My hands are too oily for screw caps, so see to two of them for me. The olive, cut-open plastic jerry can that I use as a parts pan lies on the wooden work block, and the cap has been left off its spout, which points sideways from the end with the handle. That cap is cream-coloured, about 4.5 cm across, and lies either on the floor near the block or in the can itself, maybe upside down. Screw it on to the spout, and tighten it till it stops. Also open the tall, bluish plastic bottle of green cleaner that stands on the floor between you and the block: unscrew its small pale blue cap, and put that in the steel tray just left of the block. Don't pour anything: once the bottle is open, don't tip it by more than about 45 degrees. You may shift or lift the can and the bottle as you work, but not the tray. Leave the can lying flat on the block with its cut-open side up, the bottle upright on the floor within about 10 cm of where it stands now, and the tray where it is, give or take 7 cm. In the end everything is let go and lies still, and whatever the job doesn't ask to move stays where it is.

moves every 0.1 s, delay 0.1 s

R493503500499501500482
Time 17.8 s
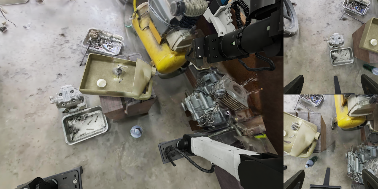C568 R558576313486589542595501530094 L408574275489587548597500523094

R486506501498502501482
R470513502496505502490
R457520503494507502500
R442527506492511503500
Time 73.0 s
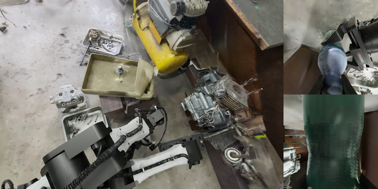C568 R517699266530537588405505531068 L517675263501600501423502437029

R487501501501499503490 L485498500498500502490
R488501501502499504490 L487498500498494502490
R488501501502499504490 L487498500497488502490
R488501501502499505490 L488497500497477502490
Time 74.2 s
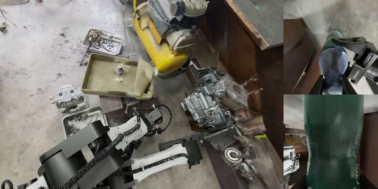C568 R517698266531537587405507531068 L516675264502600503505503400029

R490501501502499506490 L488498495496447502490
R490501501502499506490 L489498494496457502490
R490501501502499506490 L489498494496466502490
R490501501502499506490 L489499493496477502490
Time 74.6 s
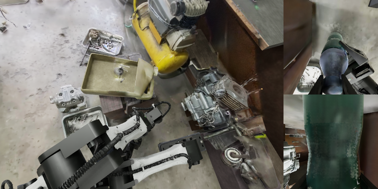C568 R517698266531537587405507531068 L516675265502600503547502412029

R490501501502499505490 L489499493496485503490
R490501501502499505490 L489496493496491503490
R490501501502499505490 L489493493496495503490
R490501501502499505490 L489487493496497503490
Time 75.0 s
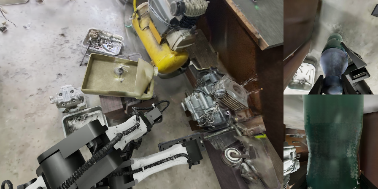C568 R517698266531537587405507531068 L516674265502600503556502417029

R490501501502499505490 L489481492496498503490
R490501501502499505490 L489473492496498503490
R490501501502499505490 L489465492496498503490
R490501501502499505490 L490459492496498503490
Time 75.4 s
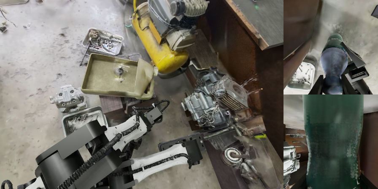C568 R517698266531537587405507531068 L515672265502600503557502418029

R490501501502499505490 L491457494496499502490
R490501501502498505490 L499458499
R490501501502498505490 L505458503500499497490
R490501501502498505490 L508465505501499496490
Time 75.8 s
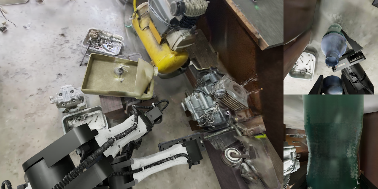C568 R517698266532537587405507532068 L511666262495600499557502418029

R490501501502498505490 L508472505501499495490
R490501501502498505490 L507481505501499495490
R490501501502498505490 L507486505501499495490
R490501501502498505490 L507486505501499495490
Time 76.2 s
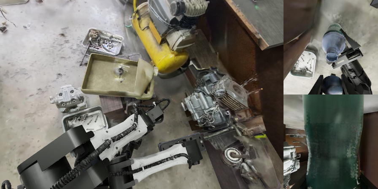C568 R517698266532537587405507532068 L511664262495600499557502418029

R490501501502498505490 L507486505501499495490
R491501501502498505490 L507486505501499495490
R492501500502498504490 L507486505501499495490
R493501500502498504490 L507486505501499495490
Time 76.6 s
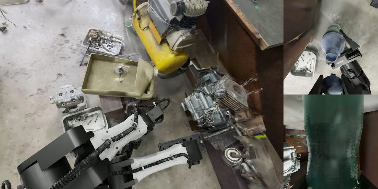C568 R516698266532537587405505532068 L511664262495600499557502418029

R493501500501498503490 L507487505501499496490
R494501500501498503490 L505490504501499497490
R494501500501498502490 L503495503
R494501500501498502490 L502497502
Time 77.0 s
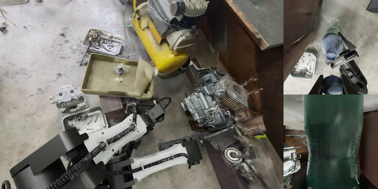C568 R516699266532537587406504533068 L513661263499600500557501418029

R494501500501497502490 L502498502
R494500500501497503490 L502498502
R494500500501498503490 L502498502
R494500500501498503490 L502498502
R494500500501498503490 L502498502
R494500500501497502490 L501498502
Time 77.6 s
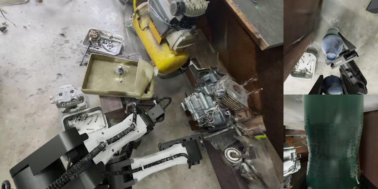C568 R516699266532537587406504533068 L513661263499600500558501418029

R494500500501497502490
R494501500501498502490
R495501499501498502490
R496501499
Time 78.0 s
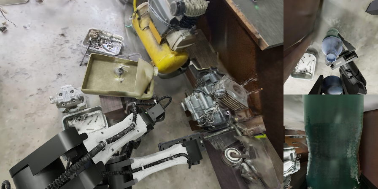C568 R515699266531537588405503532068 L513661263499600500558500419029

R496500499
R496500499
R496500499
R496500499
R496500499500498501527 L493501498500501499490
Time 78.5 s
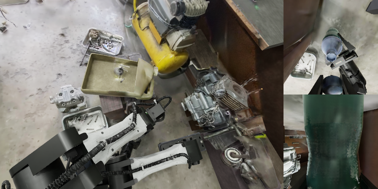C568 R515699266531537588405503532068 L513660263499600500558500419029

R497500499500498501527 L486502497
R498500499500498500523 L467505493501503497490
R507497500500500495500 L453508491503506496490
R509496500499500493500 L439511490504509494490
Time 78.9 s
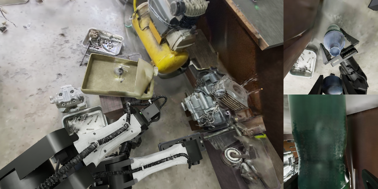C568 R512700266526538589405495530094 L503661260499600498559499419029

R510496499499500493500 L436512492506511491490
R511495498499500492500 L435513494508513489490
R512495498499500492500 L435514494508515489490
R512495496499498491500 L438515497509516489490
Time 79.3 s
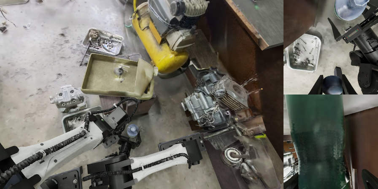C568 R511700266526538589405494530094 L476663255504600499556497417029

R512495493499497491500 L439517499509517490490
R510495487499494491500 L444524507509517491490
R509495482499491491500 L449531515508517492490
R509494477500489490500 L457541528508517494490
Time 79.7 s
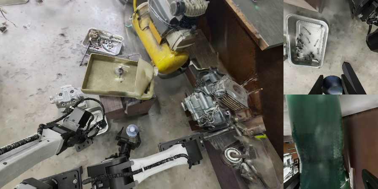C568 R510700264520539590403493525094 L454669255511599503554496416029

R509494475500488490500 L462552535506516496490
R510493473501486489500 L466557541506515497490
R512493471501485488500 L468556552508513497490
R514492472502485487500 L473556550509512498490
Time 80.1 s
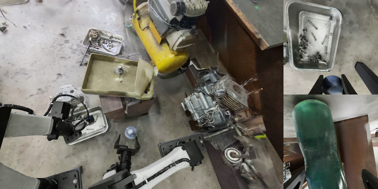C568 R506701254504539592401489508094 L440685266514599501550494413029

R517491474503486486500 L477557539507511499490
R520490483504490485500 L488555519504510499490
R521490490504493484500 L494552507503508499490
R522490499505497484500 L500541499502506499490
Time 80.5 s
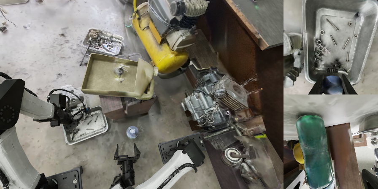C568 R504701244489540591401487493094 L432701277514599505545498411029

R522490504505499484500 L503533496502505499490
R522489507505500484500 L503521496502504499490
R522489507505501484500 L504514495501504498490
R523490507505501484500 L504511493500503498490
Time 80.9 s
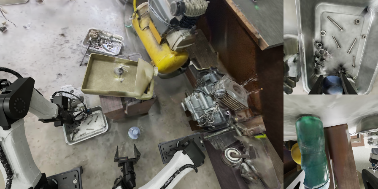C568 R504701243487540591401487492094 L432707278514599507544500410029

R523489507505501484500 L504511491500503498490
R523489507505501484500 L504511488499503498490
R523489507505501484500 L505511487499503498490
R523489507505501484500 L505511486498503499490
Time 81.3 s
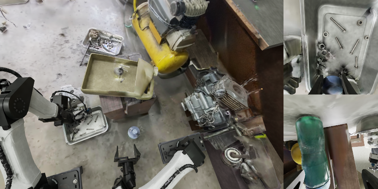C568 R504701243487540591401487492094 L432707280515599508544501410029

R523489507505501484500 L505511486498503499490
R522490507505501484500 L505511486498503499490
R520490507505501485500 L505511486498503499490
R517490508505502487500 L505511486498503499490
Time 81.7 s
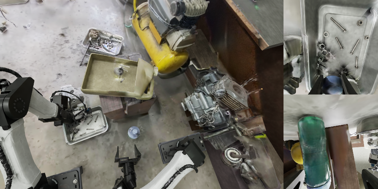C568 R506701243488540591401490491094 L432707280515599508544501410029

R515490507504501489500 L505511486498503499490
R514490507504501489500 L505511486498503499490
R513491507504501489500 L505510486498503499490
R511491505504501490500 L505506489498502499490
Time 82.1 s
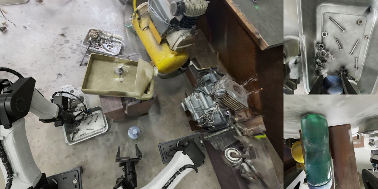C568 R507701244489539591401492491094 L432709278515599507543500410029

R511491505504501491500 L504502493
R511491505504501491500 L503501497
R511491505504501491500 L503501497
R511491505504501491500 L503501497
R510491505504501491500 L503501497
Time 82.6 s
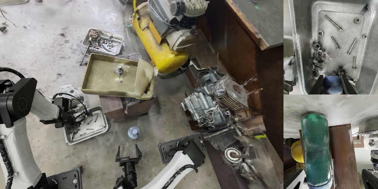C568 R507701244489539591401493491094 L432709277515599507542500409029

R510492504503501492500 L503501497
R508493504503501493500 L503501497
R507494503502501494500 L502501497
R506494503502501495500 L502501497
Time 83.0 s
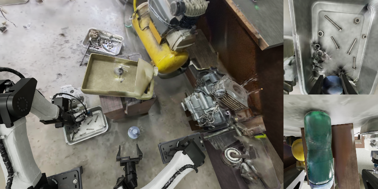C568 R508700244491539592400496492094 L432709277515599507542500409029

R505494503502501495500 L502501497
R505494503502500495500 L502500497
R505494503502500495500 L502500497
R505494503502500495500 L502501497
R504495503502500496500 L502501497
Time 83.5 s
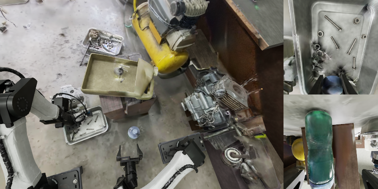C568 R508700244491539592400497492094 L432709277515599507542500409029

R504495503502501496500 L501501497
R504495502502501496500 L501500497
R504495502502501496500 L501501497
R504495503502501496500 L502501497
R505495503502500496500 L502500497
R505495503502500496500 L502501497
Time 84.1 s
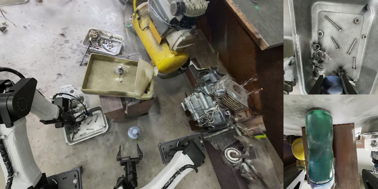C568 R508700244491538592400497492094 L432709277515599507542500409029

R504495502502501497500 L501502494
R504495502502501497500 L500504491
R504495502502501496500 L500509486
R504495502502500496500 L500513483
R504495502502500496500 L499520484
R504496502502500497500 L499524488
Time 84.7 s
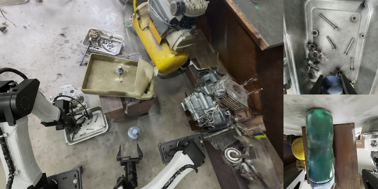C568 R508700244492538592400498492094 L433713273515599506541499409029

R503496502501501497500 L500527495
R503496502501501497500 L501527501
R503496502501501497500 L500522509504499500490
R503496502501501497500 L500518513504499500490
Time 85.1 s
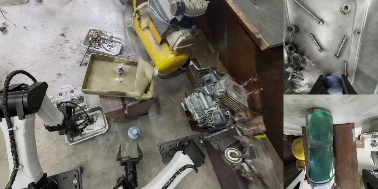C568 R508700244491538592400498492094 L434723268516599503541497409029

R503496502501501497500 L501512510503499500490
R503496502502500497500 L502508507
R503496502501500497500 L501504504
R502497502 L501502503
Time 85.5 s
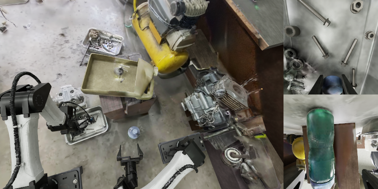C568 R509700244492538592400499492094 L433726270516599506541499409029

R501497501 L501501504
R500498501 L501501503
R500498500 L501501503
R500498500 L501501502
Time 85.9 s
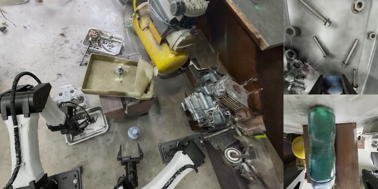C568 R509700245493538592400500492094 L433726271516599506541499409029

R500498500 L501501502
R499498500 L501501502
R499498500 L501501502
R499498500 L501501502
R499498500 L501501502
R499498500 L501501502
R500498500
R499498500
hold
R499498500
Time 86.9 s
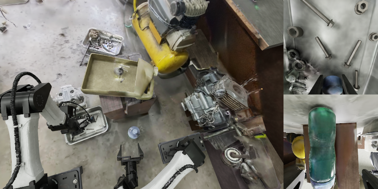C568 R509700245493538592400501492094 L433726271516599507542499409029

R499498499
R499498499
L501500499500501500514
L500500499500501500513
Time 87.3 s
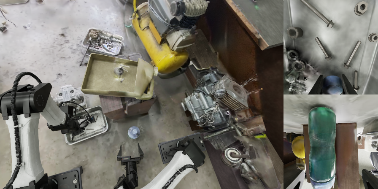C568 R509699245493537592400501492094 L434726271516599506542499409029

L500500499500501500511
hold
hold
hold
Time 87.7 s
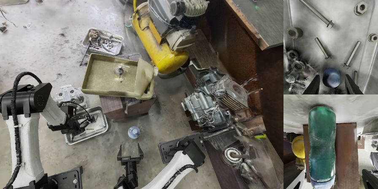C568 R509699245493538592400501492094 L434726271516599506542499409041

L500497499
L500494499
L500484500
L499473502
L499456504
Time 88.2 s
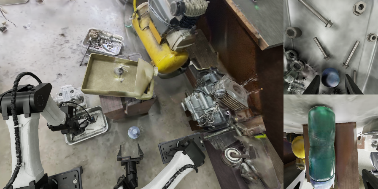C568 R509699245493538592400501492094 L434725269516599505542498409041

L498442509
L498440511
L499444506
L500460498
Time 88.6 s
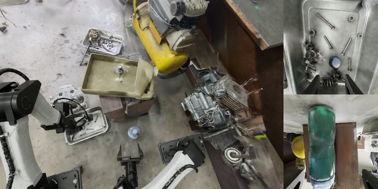C568 R509699245493538592400501492094 L433708274515598510542503409041

L501472492496500499500
L501484491496500499500
L501489492497500500500
L500490496
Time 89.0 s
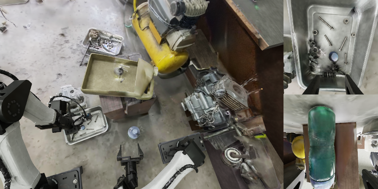C568 R509699245493538592400501492094 L434703271516598507542499409041

L499490500
L499490501
L499490502
L499490502
L499490502
L499490502
L499490502
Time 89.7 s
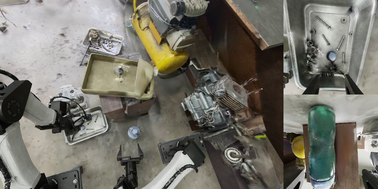C568 R509699245493538592400501492094 L434703271516598506542499409041

L499492502
L499496500
L500499497
L500500496
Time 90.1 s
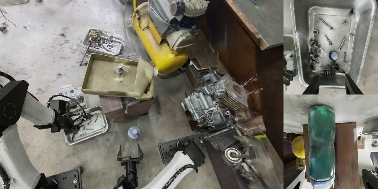C568 R509699245493538592400501492094 L434701272516598508542500409041

L499500498
hold
hold
hold
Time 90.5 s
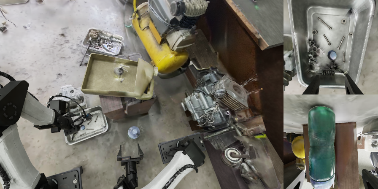C568 R509699245493538592400501492094 L434701271516598507542500409041

hold
hold
hold
hold
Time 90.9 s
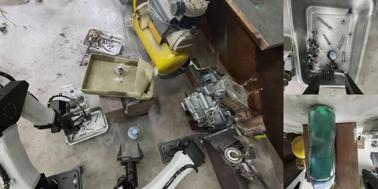C568 R509699245493538592400501492094 L434701271516598507542499409041

hold
hold
hold
hold
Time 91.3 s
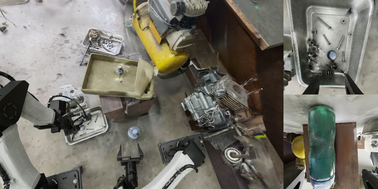C568 R509699245493538592400501492094 L434701271516598507542499409041

hold
hold
hold
hold
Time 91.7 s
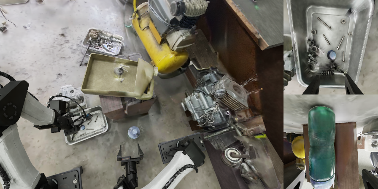C568 R509699245493538592400501492094 L434701271516598507542499409041

done
